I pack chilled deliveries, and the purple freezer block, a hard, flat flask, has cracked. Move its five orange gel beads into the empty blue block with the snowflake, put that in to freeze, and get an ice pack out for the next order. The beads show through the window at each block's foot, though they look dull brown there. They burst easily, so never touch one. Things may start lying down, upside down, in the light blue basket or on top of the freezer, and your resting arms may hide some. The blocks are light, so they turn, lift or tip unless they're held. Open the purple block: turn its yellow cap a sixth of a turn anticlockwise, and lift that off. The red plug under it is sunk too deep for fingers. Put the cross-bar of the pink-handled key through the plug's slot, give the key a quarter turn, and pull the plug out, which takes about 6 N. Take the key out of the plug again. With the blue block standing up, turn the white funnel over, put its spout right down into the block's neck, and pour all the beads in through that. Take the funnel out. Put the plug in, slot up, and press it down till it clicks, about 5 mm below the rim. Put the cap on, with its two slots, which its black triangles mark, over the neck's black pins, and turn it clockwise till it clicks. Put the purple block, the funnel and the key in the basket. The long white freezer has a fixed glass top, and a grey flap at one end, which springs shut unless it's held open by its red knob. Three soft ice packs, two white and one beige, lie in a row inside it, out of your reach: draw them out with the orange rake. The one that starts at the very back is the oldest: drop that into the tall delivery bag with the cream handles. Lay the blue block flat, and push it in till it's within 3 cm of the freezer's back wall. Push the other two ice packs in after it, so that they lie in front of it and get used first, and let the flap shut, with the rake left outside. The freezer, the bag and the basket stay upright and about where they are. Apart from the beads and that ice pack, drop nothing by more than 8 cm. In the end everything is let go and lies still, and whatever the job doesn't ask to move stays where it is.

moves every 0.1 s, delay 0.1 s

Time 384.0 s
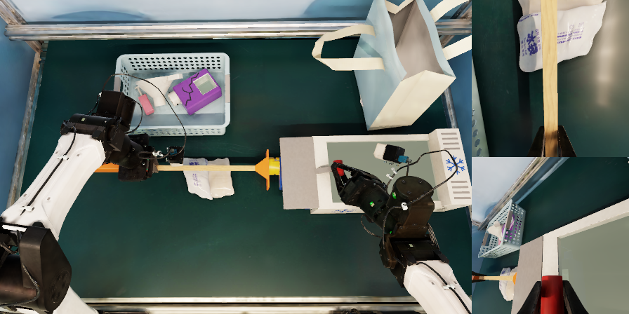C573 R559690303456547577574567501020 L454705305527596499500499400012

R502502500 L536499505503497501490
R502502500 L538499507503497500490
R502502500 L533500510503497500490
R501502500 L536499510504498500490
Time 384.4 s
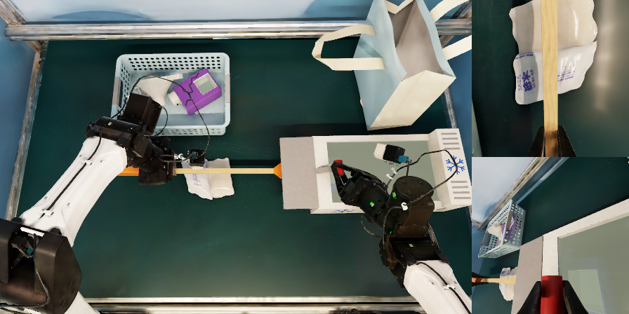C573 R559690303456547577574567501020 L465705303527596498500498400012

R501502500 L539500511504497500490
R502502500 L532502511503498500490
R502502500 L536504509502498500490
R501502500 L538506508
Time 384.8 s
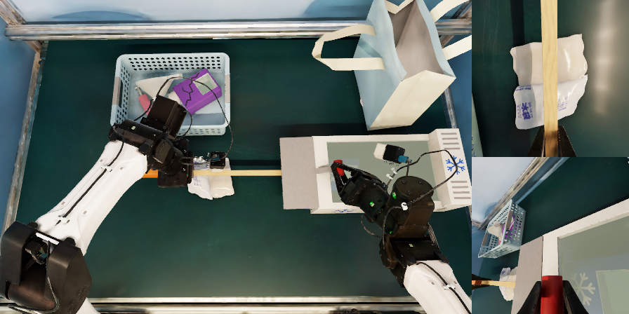C573 R559690303456547577574567501020 L476703302528596499500499400012

R501502500 L532508508501497501490
R502502500 L537508505
R502502500 L539509504500498502490
R501502500 L534509505
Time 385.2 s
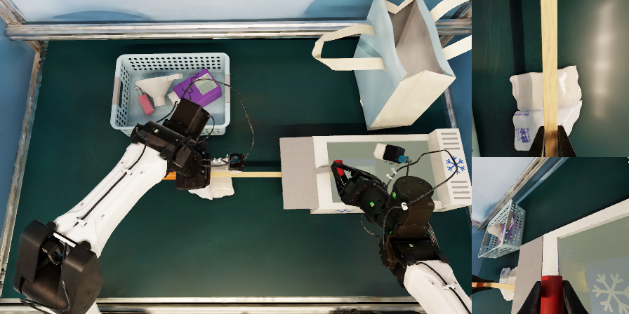C573 R559690303456547577574567501020 L486703300528596499501499400012

R501502500 L538509503
R502502500 L538509501499497502490
R502502500 L533509503500497503490
R502502500 L532510505500498502490
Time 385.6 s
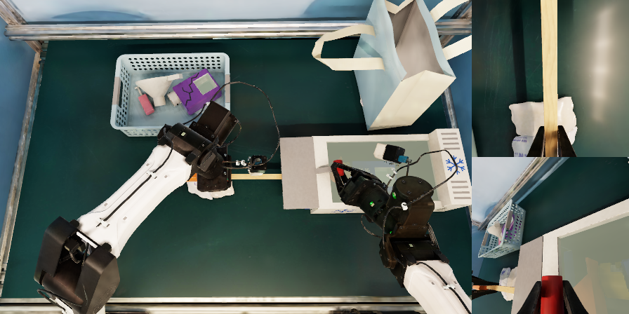C573 R559690303456547577574567501020 L498702299528596498500498400012

R501502500 L528510507501498502490
R501502500 L525510509502498501490
R502502500 L520511508502498501490
R502502500 L517511507
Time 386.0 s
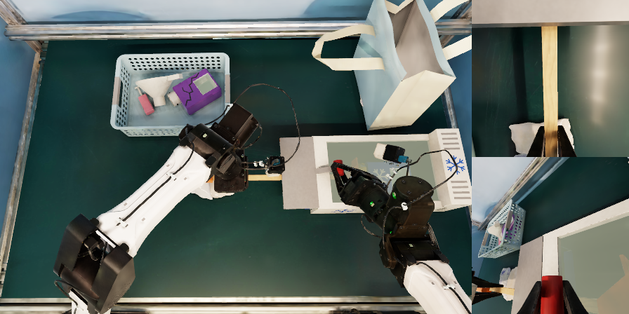C573 R559690303456547577574567501020 L506702298528596498501498400012

R501502500 L516512508
R501502500 L517512508
R502502500 L516512507
R502502500 L514512507
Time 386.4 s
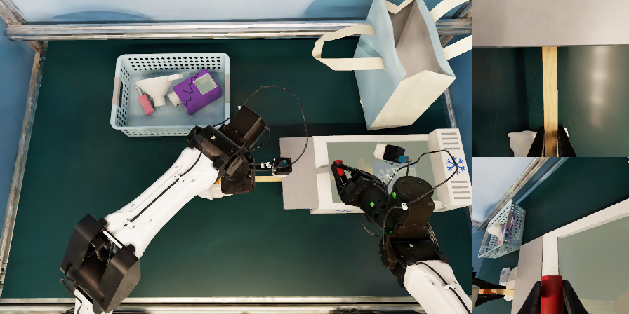C573 R559690303456547577574567501020 L510702297529596498502498400012

R501502500 L513512507501499503490
R501502500 L512513507501499503490
R502502500 L512513507
R502502500 L509514506
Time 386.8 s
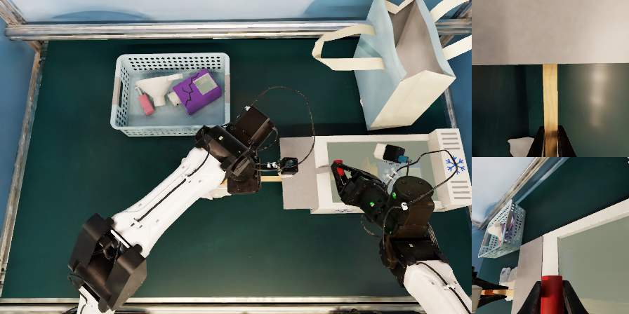C573 R559690303456547577574567501020 L512702297528596498502498400012

R501502500 L507513506
R501502500 L506512507
R502502500 L505512507
R502502500 L505512508
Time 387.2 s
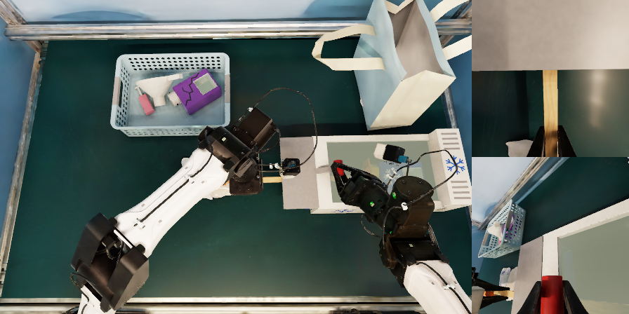C573 R559690303456547577574567501020 L513703297528596498502497400012

R501502500 L505512508
R501502500 L504511506
R501502500 L503507505
R502502500 L502501504
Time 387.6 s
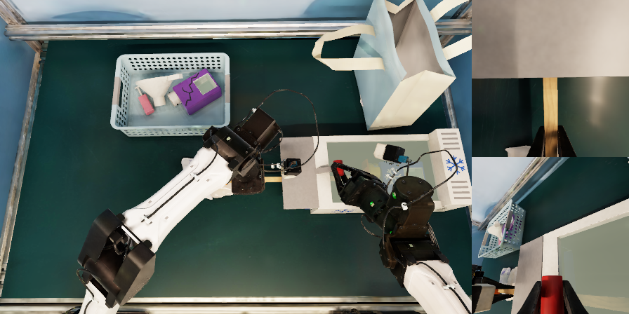C573 R559690303456547577574567501020 L514706298526597498502497400012

R502502500 L502498504
R501502500 L502497503
R501502500 L501497502
R502502500 L501498502
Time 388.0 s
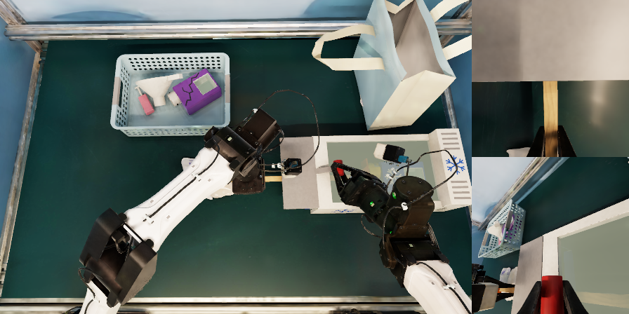C573 R559690303456547577574567501020 L514706298525597499502498400012

R502502500 L501498501
R501502500
R502502500 L493497502500501498490
R501502500 L485496503501502496490
R501502500 L472497501501502496490
R502502500 L458496498500502496490
R502502500 L463489498501502496490
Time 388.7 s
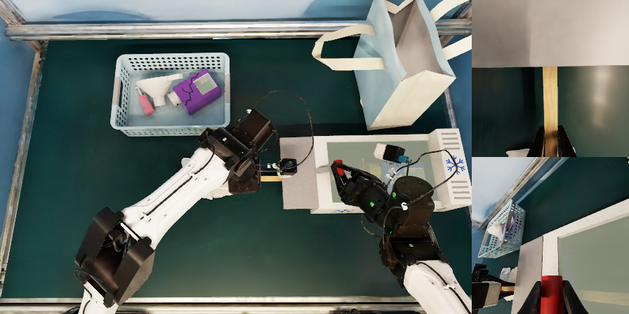C573 R559690303456547577574567501020 L510709299526596499502498400012

R501502500 L463486499502502496490
R501502500 L464488497502503496490
R501502500 L463492493500504496490
R502502500 L457493494500503497490
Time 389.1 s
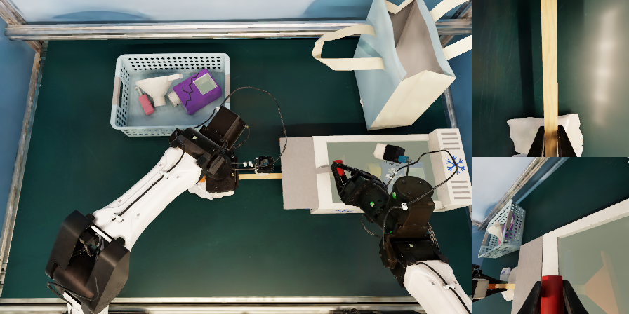C573 R559690303456547577574567501020 L498707300528596500503499400012

R502502500 L456493494501503497490
R501502500 L460493493501503497490
R501502500 L460492491500503498490
R501502500 L459493491500504498490
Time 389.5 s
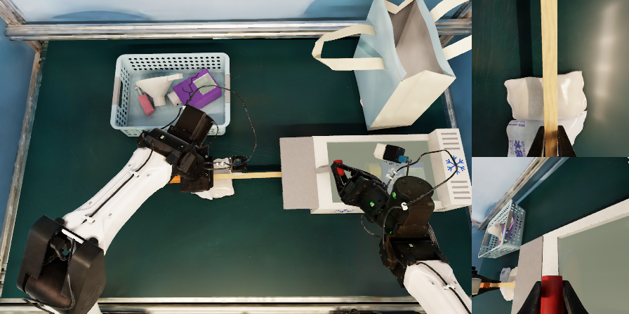C573 R559690303456547577574567501020 L485708300528596501504500400012

R502502500 L460495489499504498490
R502502500 L457496487498504498490
R501502500 L456496485497504498490
R501502500 L458496483496504498490
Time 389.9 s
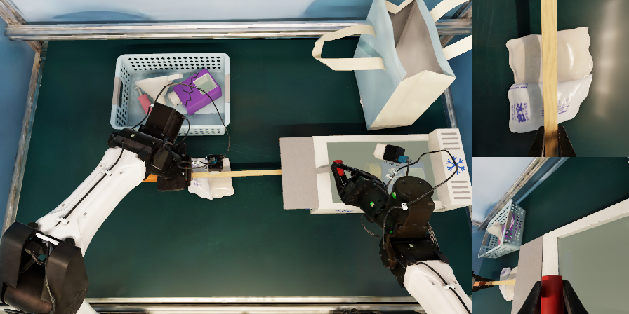C573 R559690303456547577574567501020 L472707301528596502504500400012

R501502500 L458496483497504498490
R502502500 L457496483497504498490
R502502500 L462497482497504498490
R501502500 L461498483496504495490
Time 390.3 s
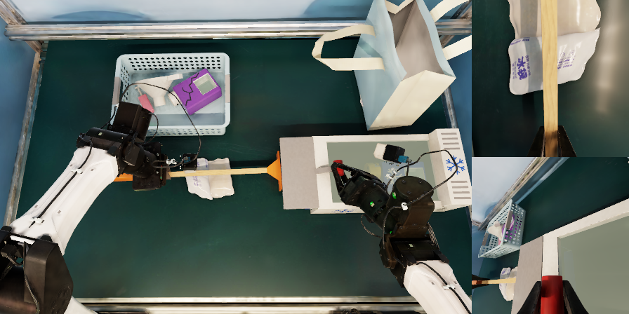C573 R559690303456547577574567501020 L458707302528596502504501400012

R501502500 L461500483496504492490
R502502500 L467500483495504491490
R501502500 L466499485496504491490
R501502500 L468498487497505491490
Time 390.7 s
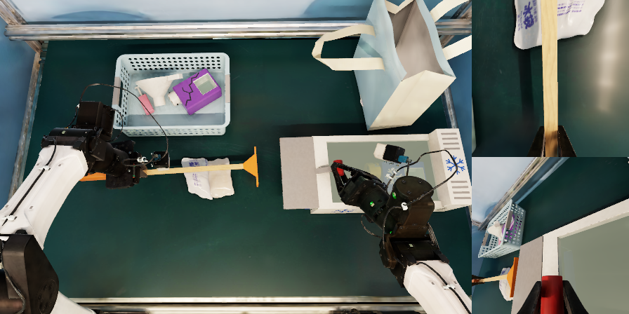C573 R559690303456547577574567501020 L444707303532595504506502400012

R502502500 L470497489497505490490
R502502500 L466499489497505493490
R501502500 L467500487496505496490
R501502500 L470501483495505497490
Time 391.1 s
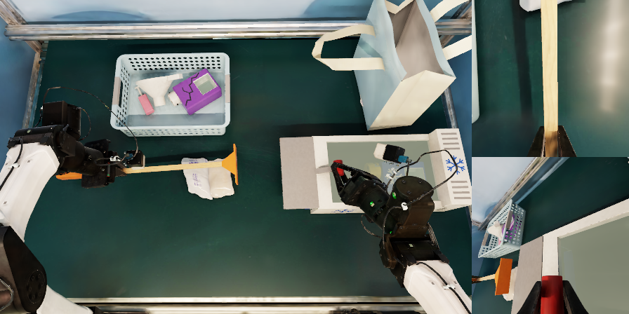C573 R559690303456547577574567501020 L431707304536593505505504400012

R501502500 L474501482495504498490
R502502500 L474494480496502501490
R502502500 L473487479496501504490
R501502500 L480487478495499505490
